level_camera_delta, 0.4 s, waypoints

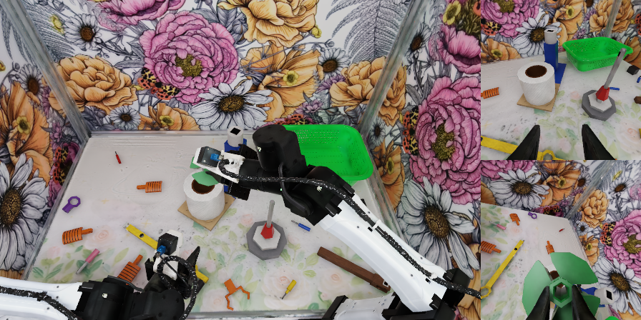R -58 489 395, -79 39 47, 26 -48 84, 22. L -120 646 281, 35 28 90, 93 -2 -36, 42. Camera 876, 0 76 65, 100 0 0

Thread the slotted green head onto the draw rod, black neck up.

R531470463524504516479 L500500500500500500501
